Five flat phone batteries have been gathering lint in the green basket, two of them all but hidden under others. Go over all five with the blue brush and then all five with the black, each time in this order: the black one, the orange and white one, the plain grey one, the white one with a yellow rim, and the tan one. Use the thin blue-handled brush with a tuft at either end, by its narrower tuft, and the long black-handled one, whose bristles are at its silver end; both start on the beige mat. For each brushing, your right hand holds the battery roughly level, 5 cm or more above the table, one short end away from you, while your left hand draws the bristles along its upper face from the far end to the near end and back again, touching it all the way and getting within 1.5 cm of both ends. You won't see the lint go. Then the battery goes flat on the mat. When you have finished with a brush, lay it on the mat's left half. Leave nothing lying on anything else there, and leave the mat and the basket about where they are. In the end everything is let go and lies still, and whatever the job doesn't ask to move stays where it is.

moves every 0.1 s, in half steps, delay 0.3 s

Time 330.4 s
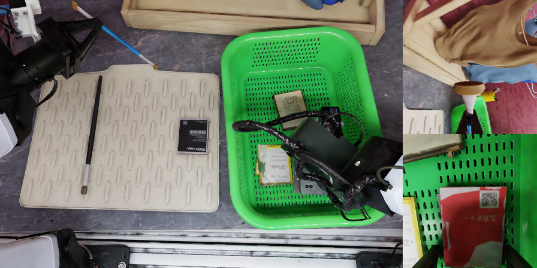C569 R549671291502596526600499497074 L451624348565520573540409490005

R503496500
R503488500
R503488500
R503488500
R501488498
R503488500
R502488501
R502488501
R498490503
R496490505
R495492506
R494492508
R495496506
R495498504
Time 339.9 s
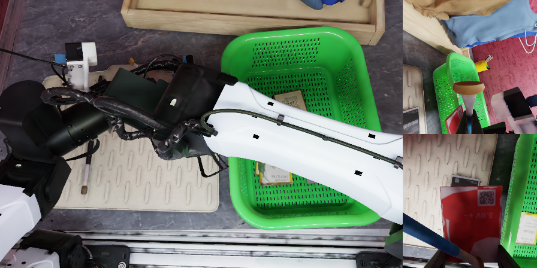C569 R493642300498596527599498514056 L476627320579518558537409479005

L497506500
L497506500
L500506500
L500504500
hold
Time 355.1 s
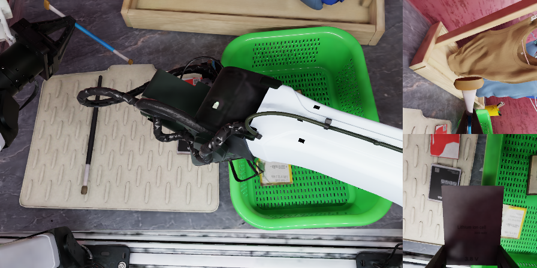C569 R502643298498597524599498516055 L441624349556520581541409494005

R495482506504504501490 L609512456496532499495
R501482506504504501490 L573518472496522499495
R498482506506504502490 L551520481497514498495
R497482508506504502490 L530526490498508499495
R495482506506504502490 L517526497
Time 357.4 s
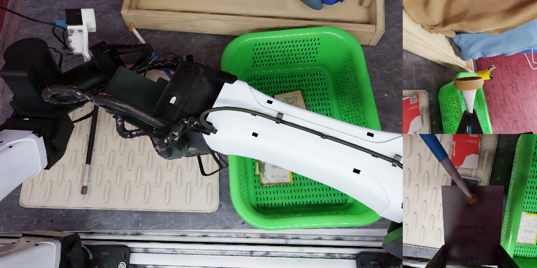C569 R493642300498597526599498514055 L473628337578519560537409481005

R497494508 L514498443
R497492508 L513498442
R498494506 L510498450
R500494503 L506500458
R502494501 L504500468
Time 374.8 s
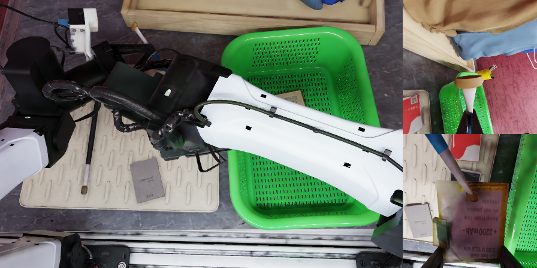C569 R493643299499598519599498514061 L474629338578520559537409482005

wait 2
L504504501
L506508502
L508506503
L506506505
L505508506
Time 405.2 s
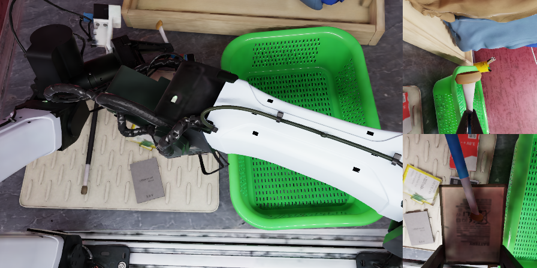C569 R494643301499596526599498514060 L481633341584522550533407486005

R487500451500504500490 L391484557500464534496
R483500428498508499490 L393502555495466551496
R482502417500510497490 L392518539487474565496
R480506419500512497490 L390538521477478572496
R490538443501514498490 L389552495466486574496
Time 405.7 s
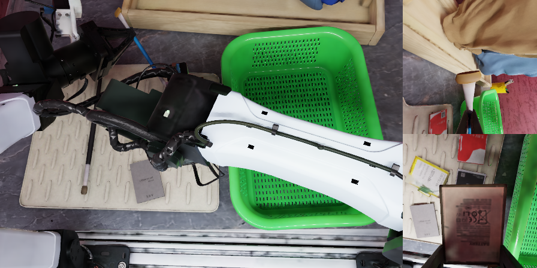C569 R491642297497596526599499516060 L463636351569533565546411496005

R497572463501514496490 L389558475459492576496
R507614488500514493490 L390550451454502573496
R506634502501512496490 L393536436452510572496
R503628512501510498490 L396518421450518565496
R499618514503508500490 L402508411447524563496
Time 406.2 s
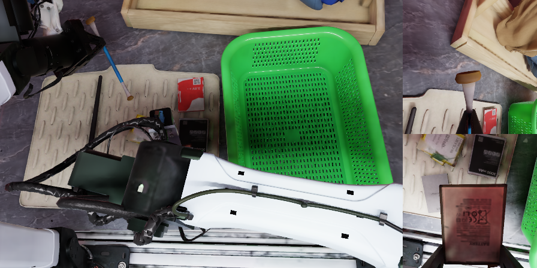C569 R486645279496597526599500516060 L443646352540571558582444513005

R497596515503506500490 L411498402445528554496
R501582513 L416492398446530550496
R507568510502504497490 L429514411453526540496
R513560509502504494490 L437538427462520534496
R517554510500504493490 L453566456477510525496
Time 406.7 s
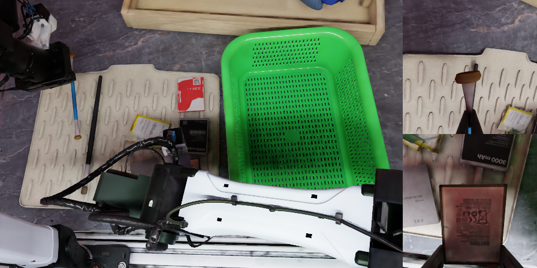C569 R486662279497597526599500513060 L428651336516596523598482507005

R520550510502506491490 L464584478487502518496
R521546508500506490490 L472572504501494513496
R522544507500504490490 L473554527512490511496
R524542508500504490490 L476530539517488510496
R524542508499504487490 L478518541517486510496
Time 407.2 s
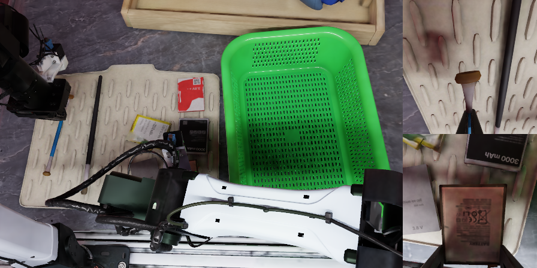C569 R485666279494596526599503513060 L422663320504600495599495491005

R524540508499504487490 L478510536516484509496
R521534505500504490490 L479508532514484508496
R516524505500504493490 L481502529512484507496
R508510506 L481500529512484507496
R501500506 L481500529512484507496
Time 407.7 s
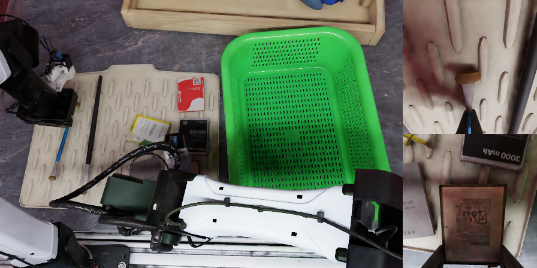C569 R486669279496596526599500512060 L421670321503600496599496489005

R499500504 L481500529512484507496
L481500529511484508496
L481500529511484508496
L481500526510484507496
L483500523510486507496
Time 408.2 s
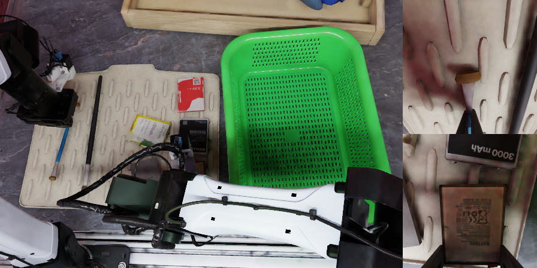C569 R488671280499596527599498511060 L421671321503600496599496489005

L485500521508488506496
L488498513506492505496
L494498505
hold
L502498494
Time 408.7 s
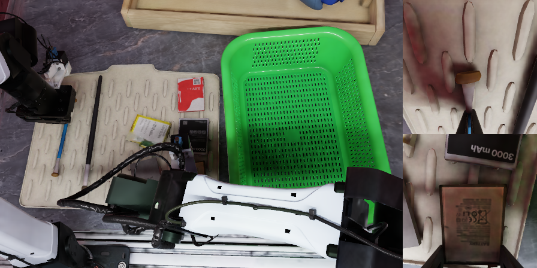C569 R488671280499596527599498511060 L420671323501600501600499495005

L507498490497504498496
L510498490495504496496
L510498490495504496496
L510498490495504496496
L509498492497504498496
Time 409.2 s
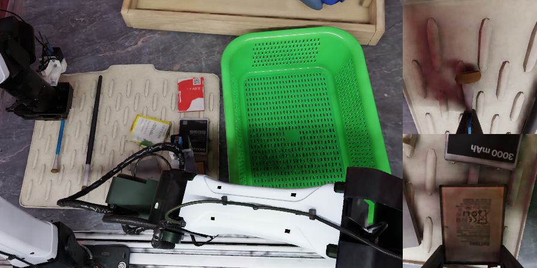C569 R488671280499596527599498510060 L418671325498600504600502497005

L508498493
L505498494
L504498495
L502498497
L503498500
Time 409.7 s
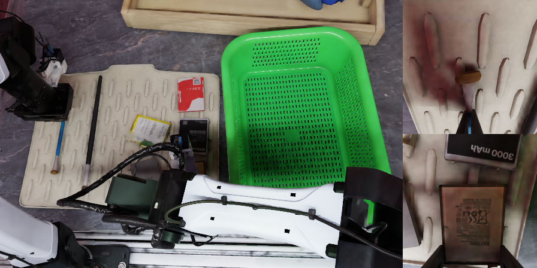C569 R488671280499596527599498510060 L418671325499600502600501497005

hold
hold
hold
R500500500500500500517 L502498501501500498526
R500500500500500500517 L502498501501500498526
R500500500500500500513 L500498503501500498519
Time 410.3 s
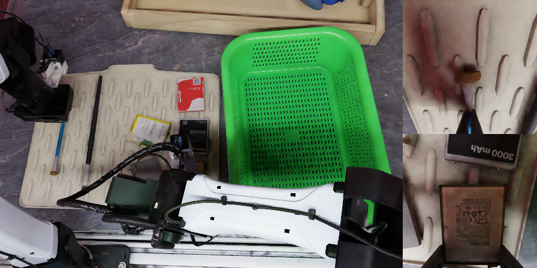C569 R487671280499596527599498510060 L418671324499600501600501496005

L500498507
L498498509
L497498508
L497498508
L497498508
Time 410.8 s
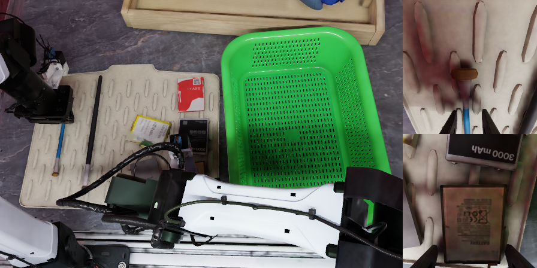C569 R487671280499596527599498510076 L418671323500600500600500496029

R502488501 L497486508
R500474500 L500476507
R500436503 L500446507
R502404507 L502418501
R507388538498508499500 L511408495499500502500
R516384566498514499500 L521416485494500501500
R525414595498520496500 L549452467480500500500
R530458604496520492500 L569482454467498501500
R532526585495514486500 L580506449459496502500
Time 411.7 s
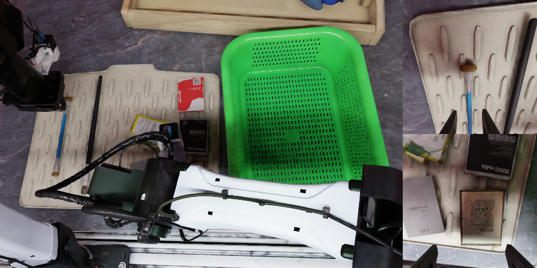C569 R483659283497596528600501509076 L418660327499600504600501495029

R527572565493506485500 L576520451456492505500
R520574537494500488500 L554526457461490506500
R511556523496498495500 L534522463468488506500
R500530510 L513510475481488506500
R499514504 L503504482486490505500
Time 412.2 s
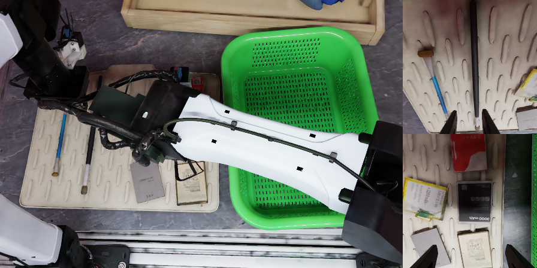C569 R486654303502596528600500495076 L433656322500599489600499491029

R502510501 L498502486490494503500
R506510499 L499504487490496503500
R507510500 L498504489490496503500
R508510499 L498504489490496503500
R507510500 L500504490493498502500
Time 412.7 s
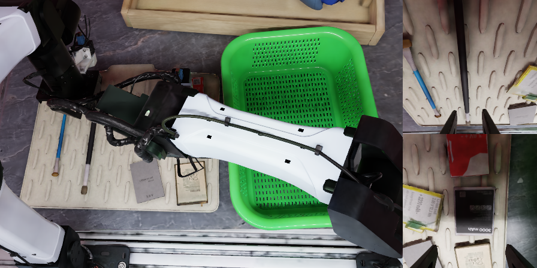C569 R486658305502596528600499496076 L436658320499598482600500494030

R504506498 L499502492
L499502494
hold
hold
hold
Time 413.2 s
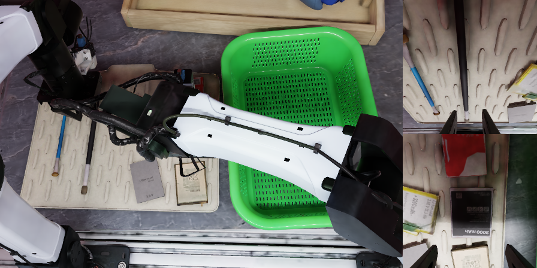C569 R487660305503596527600498496076 L436658319499598479600500496030

hold
hold
R500510500 L496512499
R499520502 L493522500
R496538502 L489544502
R489550505 L486562505500498500500
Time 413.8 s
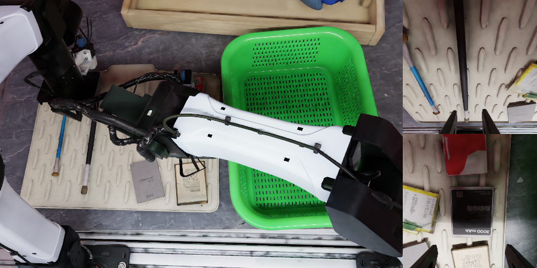C569 R487660305502596526600498497076 L437658319499598479600500496030

R489554505 L488562509
R490550503 L488552513
R494534501 L490536517510500500500
R496520502 L491528516510500500500
R496512502 L492522514507500500500
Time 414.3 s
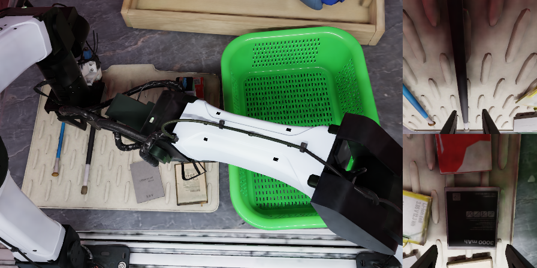C569 R487667305503597526600497497076 L436666317499597475600500496030

R499508502 L492518511
R496504502 L493514510
R498504503 L492510507
R496504502 L491508506
R496504502 L492508504
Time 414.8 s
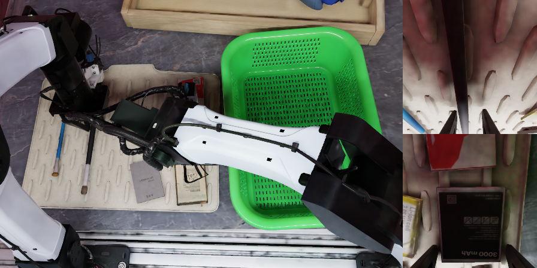C569 R488671305503597526600497497076 L436670318499597477600500497030

R498504503 L492506504
R498504503 L492506504
R496504502 L493504502
R496504502 L496502502
R498504503
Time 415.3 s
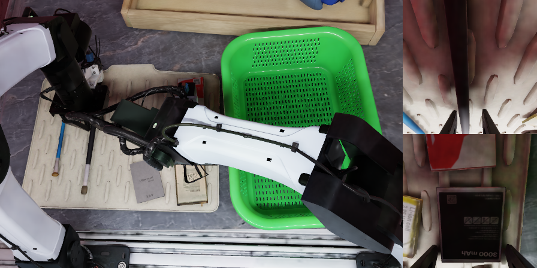C569 R488671305503597526600498497076 L436671318499597478600500497030

R496504502
R496504502
R496504502 L500502500
R498504503
R496504502 L500504500
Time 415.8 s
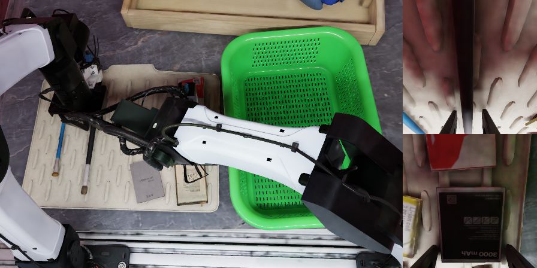C569 R488671305503597526600498497076 L435672319499598478600500497030

R496504502 L500504500
R496504502 L500504500
R498504503 L500504500
R496504502 L500504500
R496504502 L500504500
R496504502 L500504500
R496504502 L500504500
R498504503 L500504500
R498504503 L500504500
R496504502502500501474 L500504500500500500470
R496504502502500501474 L500504500500500500470
R502504501500500500486 L501504498500500500488
R504504501500500497490 L501504498500500500491
R503502500500500497490 L501504498500500500491
R504502501500500497490 L501504498498500499491
R503502500 L501504498
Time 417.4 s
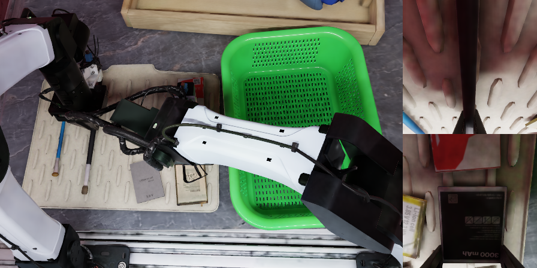C569 R487671305502596526600499497062 L435672319499598479600500497010

R503502500 L501504498
R503492500 L501492498
R502480501 L501480498
R502444501 L501444498
R502412501 L501410498
R506372495503492502490 L504376508505496496491
R517348487502484504490 L509358512513492492491
R531350478502476504490 L517376520523482485491
R533348475502472507490 L525402526529472477491
R527380477503476510490 L536440542538462468491
R520416480503480510490 L544462562547456460491
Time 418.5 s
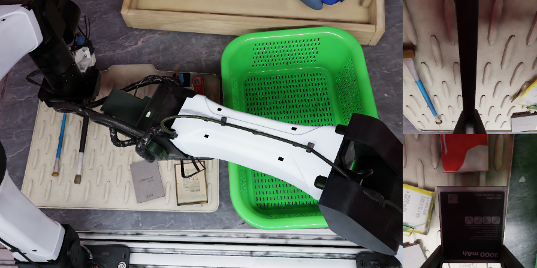C569 R488660304505597525600495501062 L435659323500598483600500497010

R508448486502486507490 L549466578557454453491
R503466490501492506490 L551460590562454449491
R498468493501494508490 L551440600569456444491
R495468494501496508490 L550424604573460442491
R495468494501498508490 L549404598575466436491
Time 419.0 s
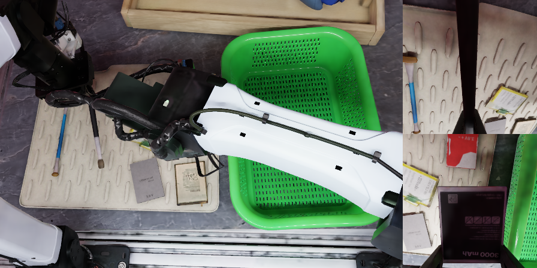C569 R493646301502597526599495513062 L439655329517598505597482518010

R495468494503498510490 L548388593576472434491
R495468496503500510490 L549368578578482431491
R495470496503500510490 L549352566581488430491
R498480499501500506490 L548336543581500430491
R498492499 L549324524581508430491
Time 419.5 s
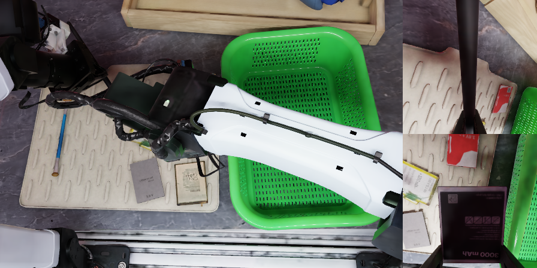C569 R494645301501597525599495514062 L445651340540582542579446529010

L562332503574520440491
R497502500 L575342486568528448491
R496502502 L593372479554536463491
R496502502 L605398473542540474491
R496502502 L593416474533536485491
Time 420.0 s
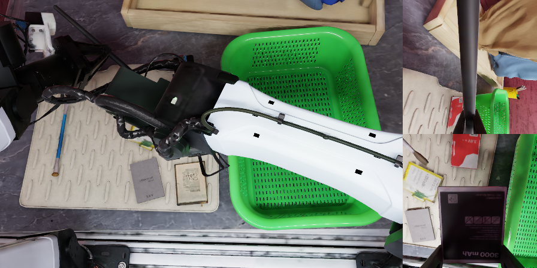C569 R494642300498597526599498515062 L452636343560543567551414510010

R499506502 L570432479527528490491
R499506502 L539442487522518494491
R498506503 L527450487518514493491
R498506503 L521456488515512493491
R496506505 L521456488515512493491
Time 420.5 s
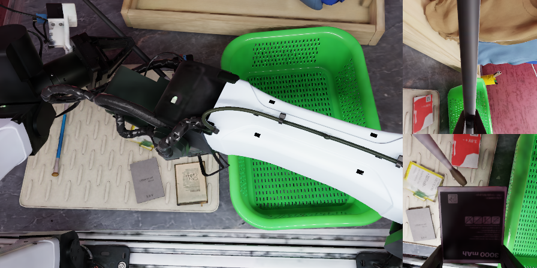C569 R494641300498597525599498515062 L465628341574526562540409490010

R496506505 L521458488514512495491
R498506503 L520458490515512496491
R498504503 L517460490512510497491
R498502503 L509464494512506497491
L503472500511502498491
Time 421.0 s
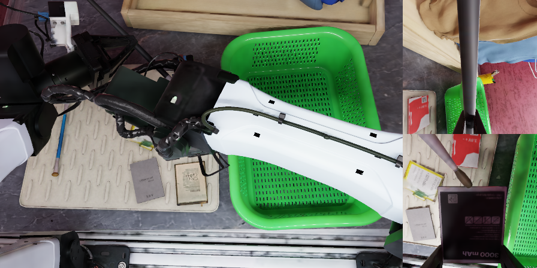C569 R493642300498597525599498515062 L467627340576524561538408488010

L499482504507500500491
L496492505
L496496505
L496496505
L498498503
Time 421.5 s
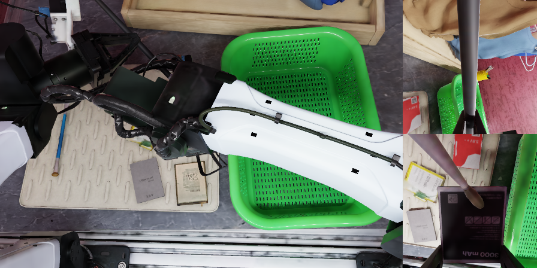C569 R493642300498597525599499515062 L469623339579520558536409482010

L498500503
L496504502
L497504500
L497504500
hold
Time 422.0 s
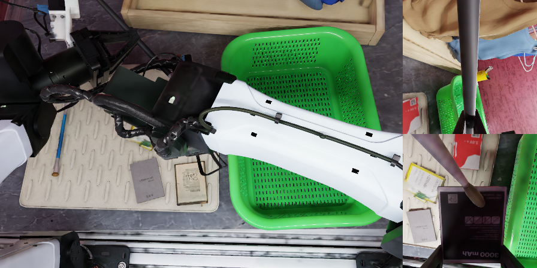C569 R493642301498597526599498515062 L469622339579519559536409481010

hold
hold
hold
hold
L503508502
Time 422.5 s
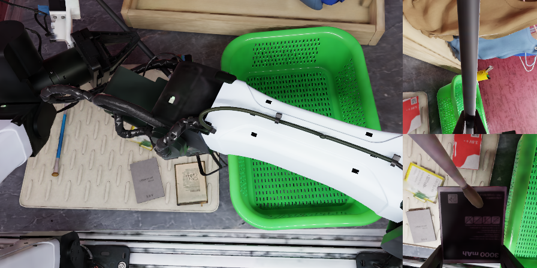C569 R493642300498597526599498515062 L469622339579520558536409482010

L508516503
L508522503
L508530503
L504536501
L503540500
L504534498
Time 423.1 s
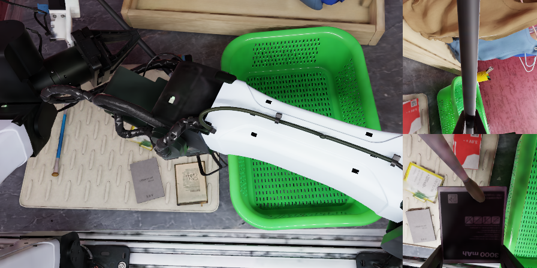C569 R493642300498597526599498515062 L469622340578519559537409480010

L504528498
L504528495
L504528495
L504528495494500498491
L504524498494500498491
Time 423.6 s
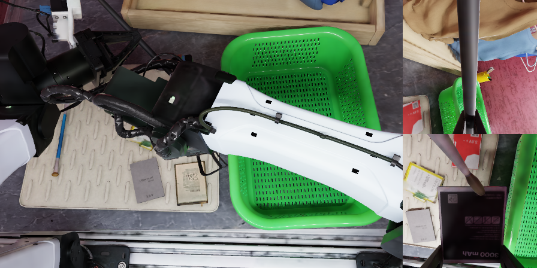C569 R493642300498597526599498515062 L469623340578519560537410479010

L503512500
L500504500
hold
hold
hold
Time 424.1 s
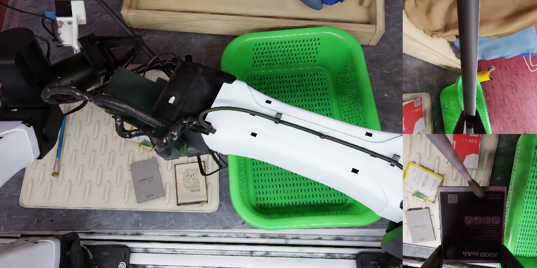C569 R493642300498597525599498515062 L470626340578519559537409481010

hold
L502510491
L503516482
L506514465
R498498503 L510508450
R496494505 L512500439
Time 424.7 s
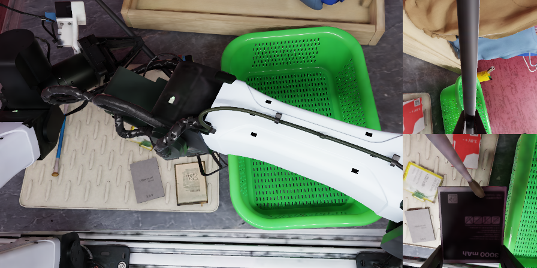C569 R493642300499597525599498515062 L470627339578519560536409482010

R498494506 L513496438
R499494504 L510498445
R502494501 L508502452
R502496497 L504502464
R505496496 L504504471
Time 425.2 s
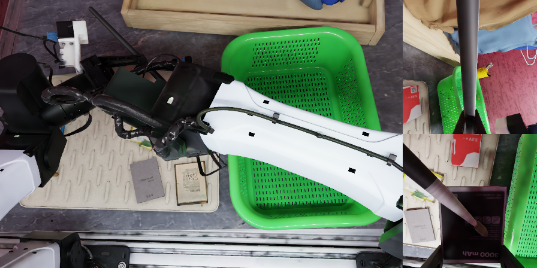C569 R493643300498597525599498515062 L471627330578518560535408481010

R505496496 L503504480
R505496496 L502504484
R504498495 L500504490
R504496495 L500504493
R504498495 L500504493
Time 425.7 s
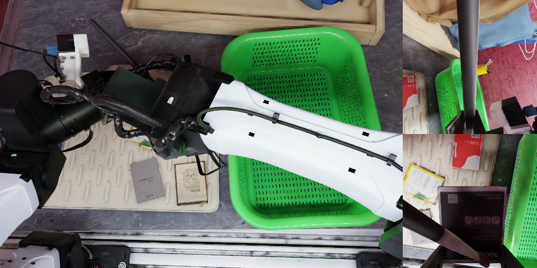C569 R493643301498596526599498514062 L473627324578518560536408481010

R505498496 L500504493
R505498496 L500504493
R502498497 L501504496
L501504496
L501506498
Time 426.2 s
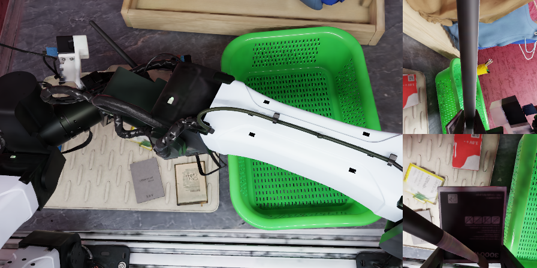C569 R493643301498596526599498514062 L473627323578518560536408481010

L500504497
L500504500
hold
hold
hold
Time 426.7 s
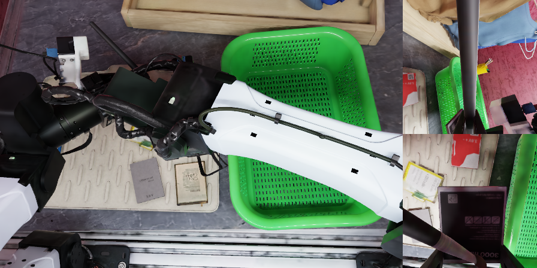C569 R493642300498597525599498515062 L473627323578519559536408482010

L498502509
L496502519
L494502538
L491500553
R498498503 L485498568505498504491
R498498503 L478494578508494503491
R498498503 L476492584510492503491
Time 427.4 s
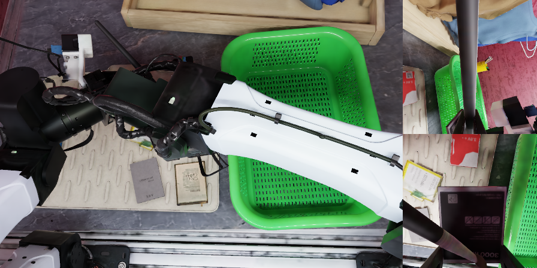C569 R494643300499597525599497515062 L474628324580520556535408483010

R496498502 L476490584512492504491
R496498502 L474488585512490504491
R498498503 L472486589512490504491
R498498503 L450478578512482504491
R498498503 L427468566512476504491
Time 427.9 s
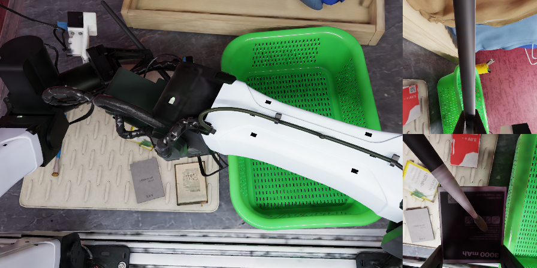C569 R494643300499597525599497515062 L473629336582521553534407485010

R492494504502504501490 L393464551510466503491
R490490507502508501490 L376458543508462499491
R481482513500516500490 L368452537508460499491
R478490516498522493490 L367446532511460498491
R481518513494524488490 L384444526511466498491
